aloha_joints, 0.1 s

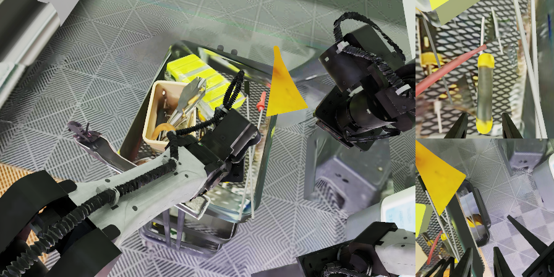R joints 19 72 68 -74 18 70, 239 -285 191, 29 -23 -93, -79 -61 -9, 24. L joints -57 118 78 -20 1 -37, 262 -108 44, 26 -45 -86, -40 -86 33, 39. Camera 49 76 639, 42 -24 -88, -27 -95 13
[-1.003, 2.052, 1.366, -0.347, 0.020, -0.650, 0.41, 0.330, 1.252, 1.184, -1.294, 0.322, 1.226, 0.25]

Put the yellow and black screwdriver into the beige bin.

[-1.014, 2.075, 1.353, -0.312, 0.014, -0.659, 0.41, 0.330, 1.252, 1.184, -1.294, 0.322, 1.226, 0.26]
